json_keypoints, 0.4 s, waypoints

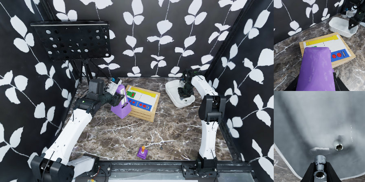R 463 -283 81, 8 1 -100, 4 -100 -1, 22. L 333 160 282, 65 -53 -55, -61 -79 4, 46. Camera -120 63 871, 63 0 -78, 1 -100 1
{"right": {"points": [452.7, -284.0, 201.0, 461.7, -261.7, 81.5, 463.6, -304.0, 81.3]}, "left": {"points": [255.1, 223.3, 347.6, 312.5, 133.7, 283.0, 353.1, 185.8, 280.6]}}

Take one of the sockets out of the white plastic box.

{"right": {"points": [342.8, -299.9, 233.5, 350.7, -283.3, 113.9, 350.9, -314.9, 113.7]}, "left": {"points": [193.7, 288.9, 342.8, 295.9, 248.7, 289.5, 303.4, 293.4, 289.5]}}
